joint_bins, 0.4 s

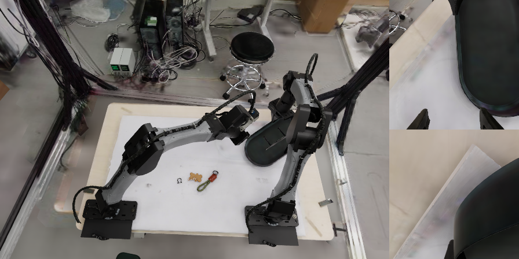R joints -9 129 110 -77 -5 47, 409 -361 57, -9 10 -99, -83 -56 2, 2. L joints -59 129 107 -26 -2 -2, 311 -201 108, 37 -56 -74, -84 -55 0, 53. Camera -159 -2 933, 50 0 -87, 3 -100 2

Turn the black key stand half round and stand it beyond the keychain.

128 129 129 127 128 127 0 128 129 131 125 128 127 142
